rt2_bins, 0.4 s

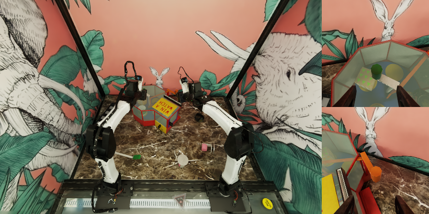R 520 -77 258, 79 35 -51, 40 -92 -1, 55. L 535 187 259, 85 -19 -50, -22 -98 0, 56. Camera -122 58 874, 65 0 -76, 1 -100 1

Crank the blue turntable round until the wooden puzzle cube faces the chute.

0 128 128 128 128 128 128 104 156 122 108 127 129 128 102
